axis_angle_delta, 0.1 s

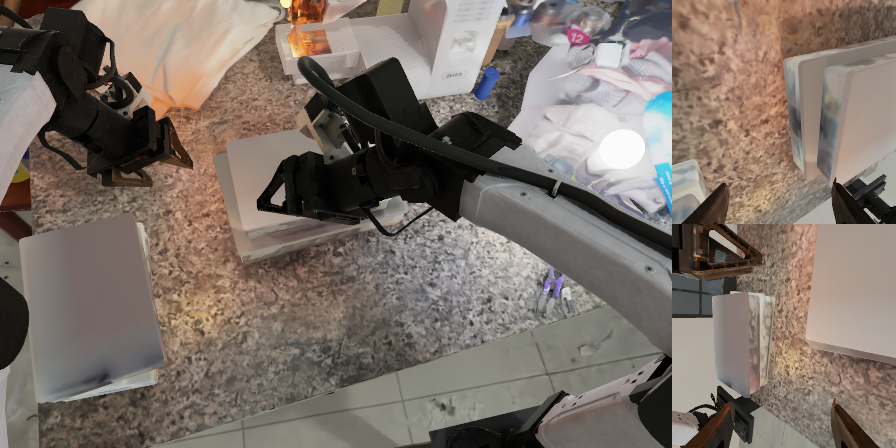R 335 -39 191, 23 65 -72, 11 -75 -65, 64. L 457 113 119, -1 -48 -88, 0 -88 48, 66. Camera 56 7 703, 43 -18 -89, -21 -97 9

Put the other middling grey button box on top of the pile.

right position: -0.6 1.5 -0.6; rotation: -0.25 0.01 -0.97 12.4; gripper: 6.3
left position: -1.1 2.6 1.4; rotation: -0.23 -0.34 -0.91 6.4; gripper: 6.5
